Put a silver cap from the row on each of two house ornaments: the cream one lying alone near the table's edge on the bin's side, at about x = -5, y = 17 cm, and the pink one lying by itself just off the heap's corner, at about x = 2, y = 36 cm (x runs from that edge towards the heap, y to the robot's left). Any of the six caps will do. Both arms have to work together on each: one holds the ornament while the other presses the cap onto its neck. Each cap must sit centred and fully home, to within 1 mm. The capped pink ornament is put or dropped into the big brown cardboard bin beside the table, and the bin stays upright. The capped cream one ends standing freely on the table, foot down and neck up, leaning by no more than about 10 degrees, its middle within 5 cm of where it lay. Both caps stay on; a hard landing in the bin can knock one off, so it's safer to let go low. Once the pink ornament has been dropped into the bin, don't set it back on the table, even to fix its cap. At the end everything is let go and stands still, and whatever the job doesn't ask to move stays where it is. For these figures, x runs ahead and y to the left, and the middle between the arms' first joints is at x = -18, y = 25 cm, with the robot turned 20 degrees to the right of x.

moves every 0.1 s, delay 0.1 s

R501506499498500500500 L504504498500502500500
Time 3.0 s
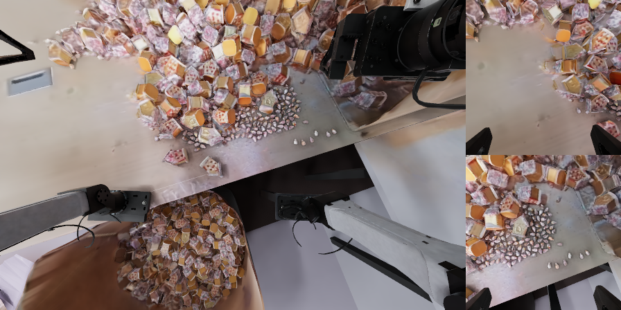C578 R554555298501588548600501497094 L403557304500588548600502495095

R501511498497500500500 L507508495500505500500
R502527495492500500500 L518519487500512500500
R503538494489499501500 L528524481501519500500
R504550491486499502491 L540532475502527500500
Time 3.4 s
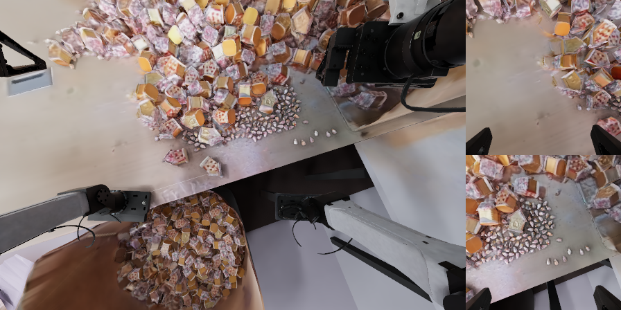C578 R555563297502592539600499496094 L406564300503589544599502488095

R504556491485498502491 L545535474503531499500
R502559490484498503482 L548539474503534499491
R502560492484497503482 L549540475503534498491
R502561493483497503482 L549539476504534498486
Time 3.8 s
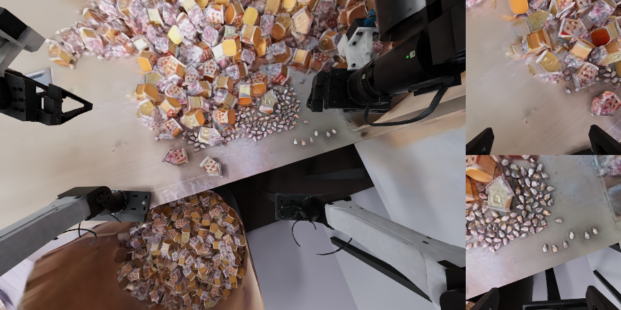C578 R558584292502598520600499495071 L420578290517590539590502457086

R502564494483497503482 L549540476504534498491
R502564493483497503482 L549539476504534497495
R502564493483497503482 L549539476503534497500
R502558494484497503482 L548540476503533497500
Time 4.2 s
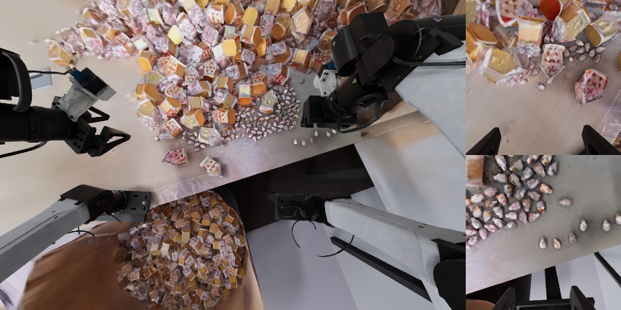C578 R560606289501600497600499495045 L435594280529591530569501428078

R502553494485497503482 L549540475503532496500
R500538496490497503487 L545536477503529496500
R500526496493497502494 L542531481503527495500
R498512498497498502500 L533520489503520495500
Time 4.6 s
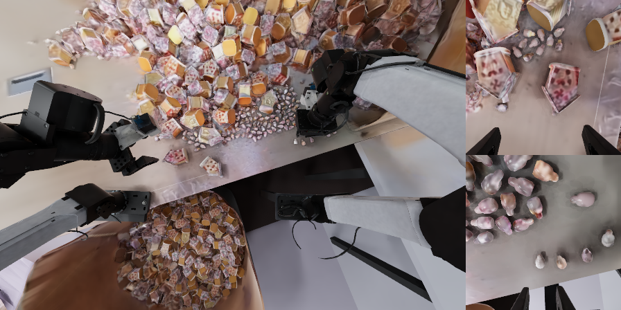C578 R561621288500599485600499496025 L448609270537591518542501409078

R499505498498498502500 L526514493502514495500
R499502496497498502500 L517504497502508496500
R499501494497499501500 L511500498501505496500
R499501493496499501500 L506499498500503497500
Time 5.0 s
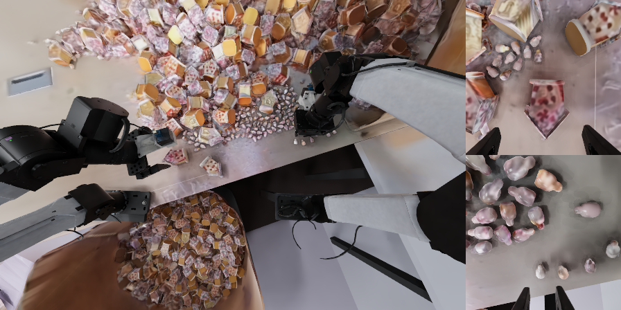C578 R561622289499599486600500497025 L453612269541590516532502405078

R499501493496499501500 L504500497499503498500
R499501493496499501500 L503500496498503498500
R499500493497499501500 L503501495498502499500
R500499494 L502500496
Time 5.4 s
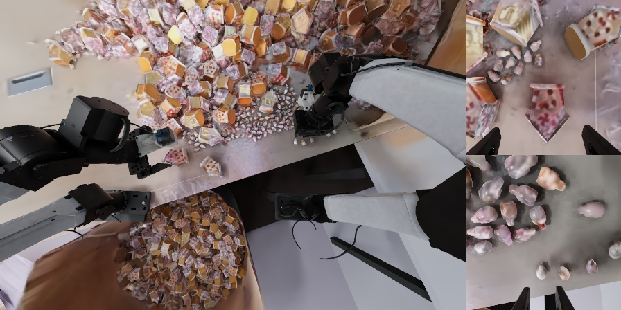C578 R561622288499599484600501497025 L454612269542589516531502405078

R500499495 L501500497
R500499497 L501501498
L500501498
hold
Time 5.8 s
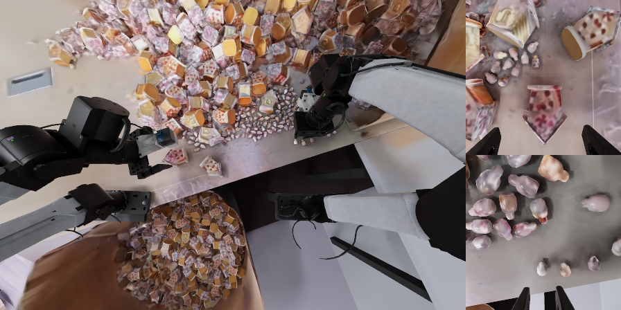C578 R561622287498598483600501498025 L454612269543589515530501405078

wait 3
R500500500 L500502499500501500500
R499501499 L501503499
R499505498501501500500 L503507500
R498507499 L504510501500502499500
R498510502 L504515502
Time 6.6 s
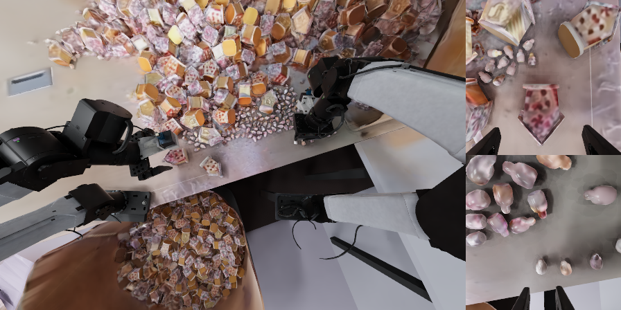C578 R561624285498598480600501498025 L454614268542590513529500404078

R499512506503502500500 L504517503
R499515508503502500500 L504517505503501498500
R499517508503502500500 L504517506503500498500
R499517507 L505516507504500498500
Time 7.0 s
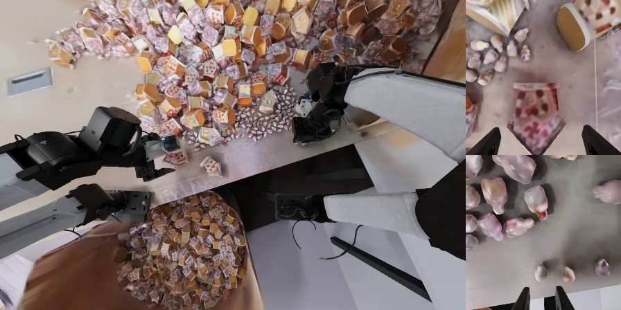C578 R561627285498598481600501498025 L454621267541590511529498404078

R499516507 L505517507504500498500
R499512508503502500500 L505514507504500498500
R499510507 L505512508504500498500
R499507506 L505507509504500498500
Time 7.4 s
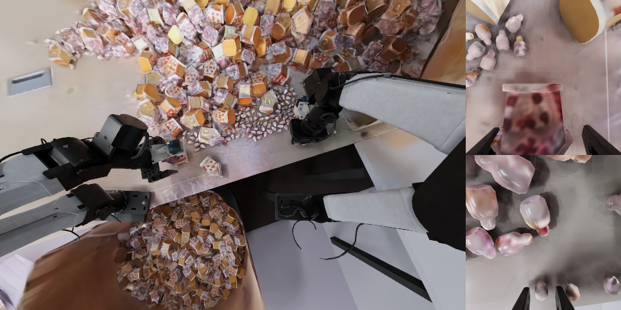C578 R561630285498598481600501498025 L454628266541590511528498404078

R499505506 L505504508503500498500
R499504506 L504501507503500498500
R499504505 L503499506503500498500
R499503504 L502499505
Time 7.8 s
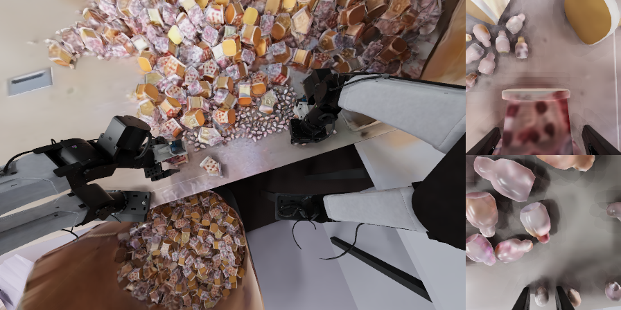C578 R561631285498598482600501497025 L455629267542590512528499404078

R499503504 L501499504
R499503504501501499491 L501498504502500499491
R500503504501500499491 L501499503501500500491
R500503504501500499486 L501499502501500500482
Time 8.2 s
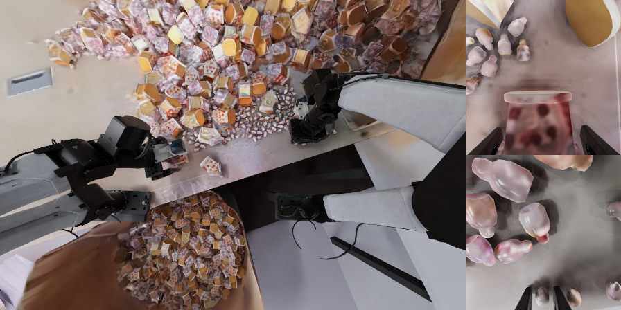C578 R561631285498598482600501496017 L455629268543589513528500404070

R500503504500500500488 L500499502501500500482
R499503503500500500490 L500499502501500500482
R499503503500500500491 L500499501500500500482
R499503503501500500495 L500500501500500500482
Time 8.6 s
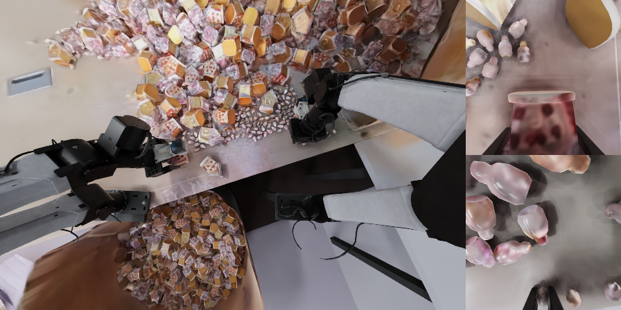C578 R561631285498598482600501496011 L455629268543589513528501404057

R499503503501500500495 L500500501500500500491
R499503503501500500495 L500500501500499500491
R499499503 L500494500500499500491
R499494503 L500489501
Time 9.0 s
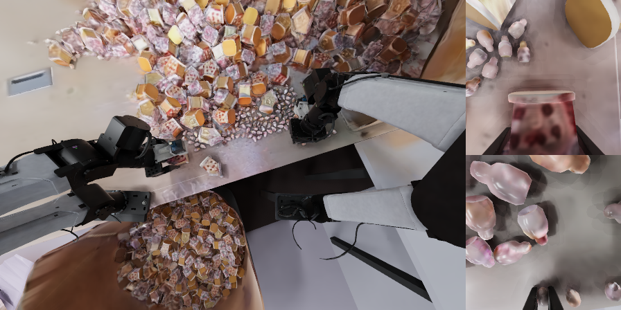C578 R561631285498598482600501496011 L455629268543589513527501404057

R499481503 L500473501
R498468503 L501458502
R491454501500499505490 L503448500502502499490
R485445498500498509490 L503448495502505499490
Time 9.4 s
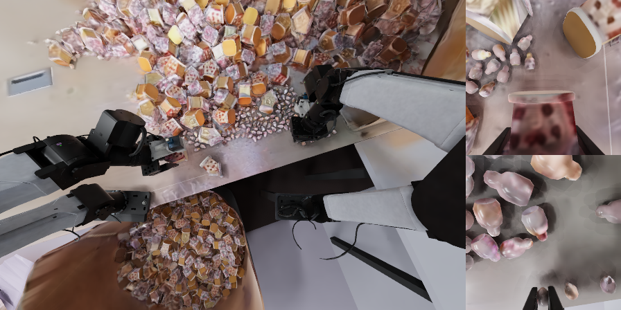C578 R560626287498598483600502496011 L457618270546587516527503404057

R475449492499497516490 L508462489504513498490
R467456486497496521490 L515473486508520496490
R460467483495494526490 L525485484513528492490
R455472484496493528490 L532487486517533488490
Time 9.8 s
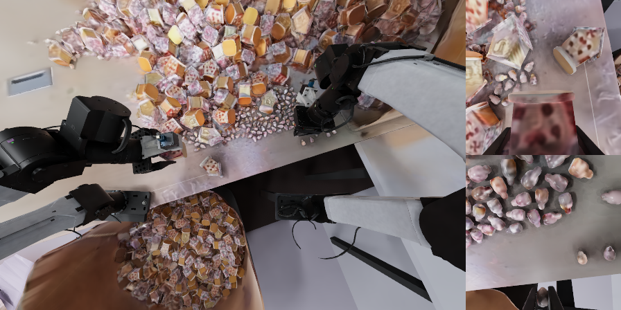C578 R553615287482597482598518496011 L461608268551585515513510401057

R453473487498493530490 L539488489521536484490
R452473489499494531490 L542489490523538482490
R452472491500494532490 L545488490524539481490
R452472491500494532490 L546487491524539480490
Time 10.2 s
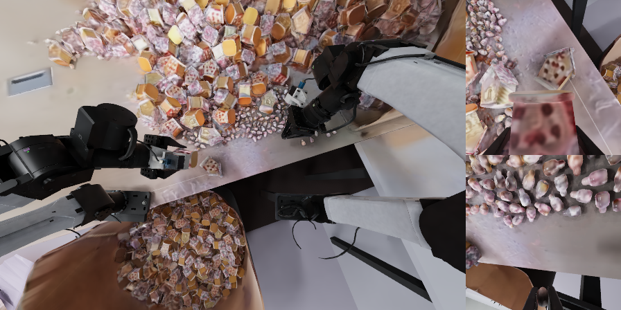C578 R540611284458588477590543499011 L471607265566575509481529406057

R451473490499494533490 L547486490525540479490
R451474489499494533490 L546485489525540479490
R452476488498494533490 L546484488526541478490
R452477489498494533490 L545483487526541478490
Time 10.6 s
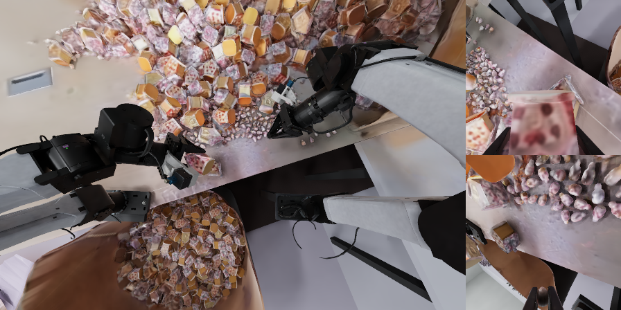C578 R527606281436572473575567502011 L483607263577563496455551427057

R453477492499495533490 L546480487526541477490
R453476493500496534490 L548475488526541476490
R457476495500497532490 L545474489525539476490
R461476496501497531490 L539477488522536478490
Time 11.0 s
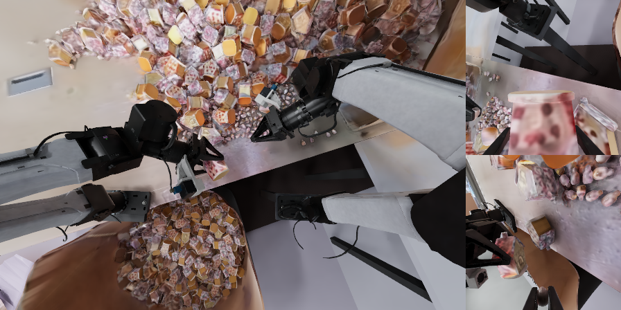C578 R514602278420551467554584501011 L496605261582553479443572461056

R470479499502498525490 L528481488517529482490
R478481500502499520490 L519485488512522487490
R486485501502500514490 L511489490507514491490
R491488500502500510490 L506492491504509494490
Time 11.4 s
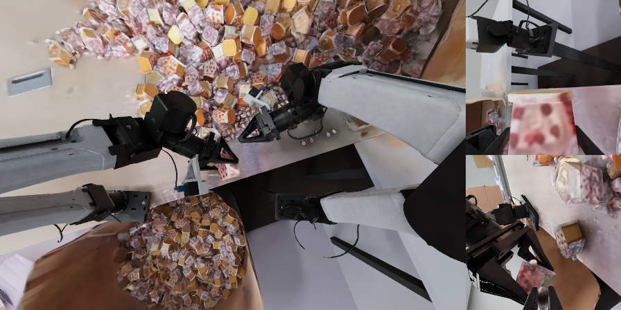C578 R507599278413537466538592503011 L503602260582547468447584486056

R494491499501500507490 L503494493501506497490
R496491499500500505490 L503495494500504498490
R496492498500499504490 L503495495499503498490
R497492498500499504490 L503495495498503499490
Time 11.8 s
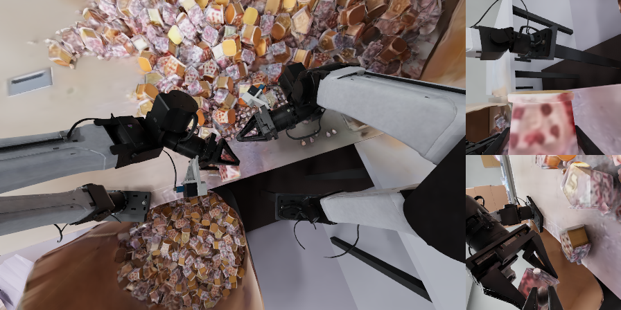C578 R506598278412534467535593503011 L503602259582546466448585489056

R497493498500499503490 L503496496498502499490
R499494499 L502497497
R499496499 L500500498
R500497500
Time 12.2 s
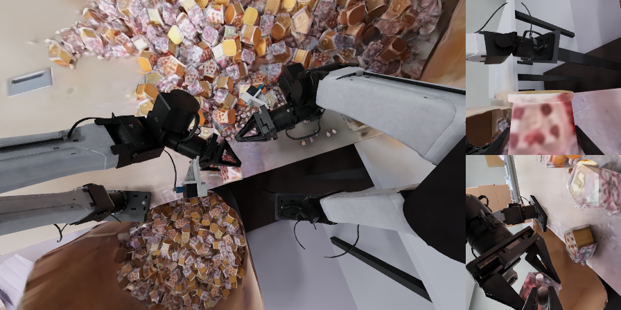C578 R506597278411532466533594502011 L504600258582544464449586490056

R500498501
R500498501
hold
hold
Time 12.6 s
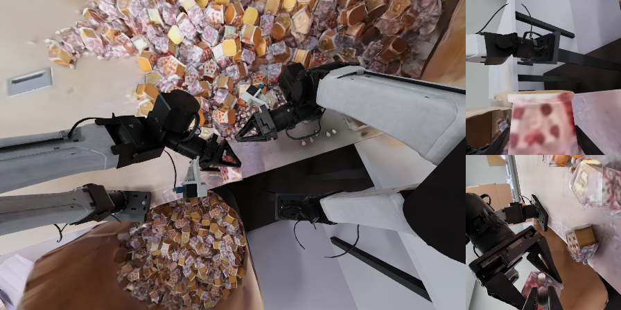C578 R506597278411532466533594503011 L504600258582544464449586490056

hold
R499500500
R497501500
R493502499
